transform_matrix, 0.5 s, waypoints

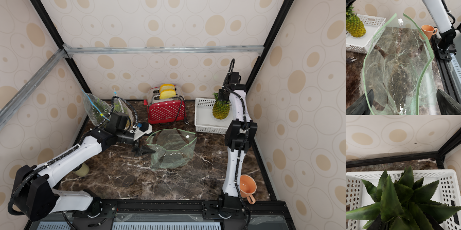R 596 -390 189, 59 -10 -80, -14 -99 1, 42. L 242 31 234, 4 -89 -46, -100 -6 5, 91. Camera -121 -71 878, 64 1 -77, 1 -100 -1
right matrix: 0.797 -0.141 0.587 0.596 -0.106 -0.990 -0.095 -0.390 0.595 0.014 -0.804 0.189; gripper: 0.042
left matrix: 0.071 -0.997 0.036 0.242 -0.460 -0.065 -0.886 0.031 0.885 0.046 -0.463 0.234; gripper: 0.091

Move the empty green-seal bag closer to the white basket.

right matrix: 0.800 -0.142 0.584 0.593 -0.105 -0.990 -0.096 -0.389 0.591 0.015 -0.806 0.190; gripper: 0.080
left matrix: 0.033 -0.997 0.073 0.249 -0.439 -0.080 -0.895 0.028 0.898 -0.002 -0.441 0.239; gripper: 0.049
